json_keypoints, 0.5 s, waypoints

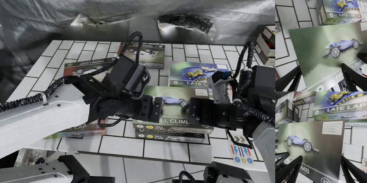R 198 -161 118, 54 32 -78, 8 -94 -34, 94. L 208 -4 113, 40 -45 -80, -34 -88 33, 94. Camera -90 7 558, 64 3 -77, 4 -100 -1
{"right": {"points": [133.3, -200.0, 211.8, 193.5, -107.6, 137.7, 202.5, -214.6, 99.3]}, "left": {"points": [160.5, 50.2, 208.3, 189.1, -54.4, 131.6, 227.6, 45.9, 93.7]}}

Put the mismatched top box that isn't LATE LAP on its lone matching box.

{"right": {"points": [125.9, -192.3, 196.2, 180.9, -88.5, 134.0, 201.5, -190.2, 86.9]}, "left": {"points": [158.6, 42.5, 205.8, 187.2, -72.5, 145.7, 235.1, 20.1, 99.6]}}
